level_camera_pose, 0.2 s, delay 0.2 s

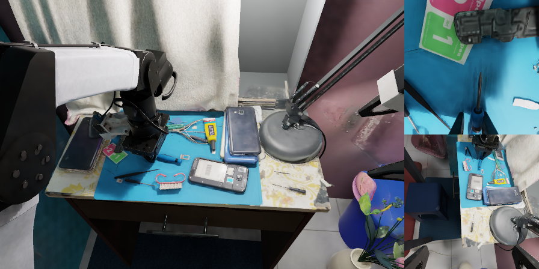R 225 311 228, -68 71 20, 15 -14 98, 93. L -121 530 356, -1 100 -2, 28 2 96, 21. Camera 546, -2 79 61, 100 2 0
R556578307432571520515486598093 L470633339499600498528502596021

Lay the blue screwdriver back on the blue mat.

R556578307432571520515486598095 L466614336500600498528502596044
